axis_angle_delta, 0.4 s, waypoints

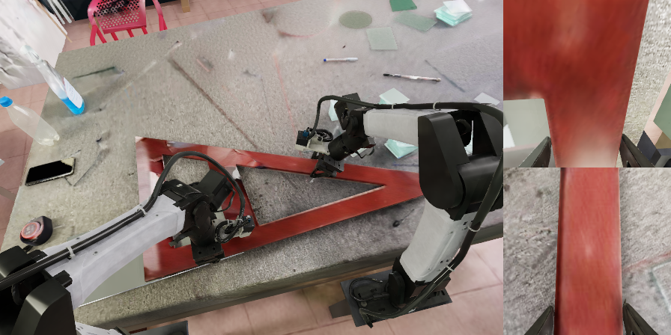R 367 -224 34, 17 49 -85, 91 -41 -5, 60. L 194 103 51, -8 0 -100, -99 -8 8, 60. Camera -9 -13 700, 53 -4 -85, -21 -97 -9

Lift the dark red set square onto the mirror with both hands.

right position: 0.3 -0.1 -0.4; rotation: 0.72 -0.69 -0.07 5.2; gripper: 2.0
left position: 0.8 -0.1 -1.9; rotation: 0.29 -0.96 0.04 4.0; gripper: 1.9
